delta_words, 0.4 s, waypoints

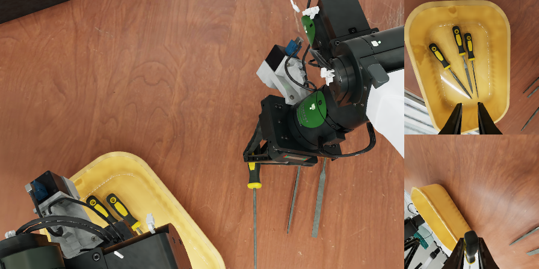R 67 661 168, -56 81 -18, 82 57 3, 17. L -97 625 41, 6 96 26, 82 -20 53, 19. Camera 756, 0 96 28, 100 0 0

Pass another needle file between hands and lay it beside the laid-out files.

R right 47 down 7 away 17 tipaway 3 cw 3 tipleft 2 close 17 L left 11 near 2 tipnear 5 ccw 8 tipleft 7 open 1
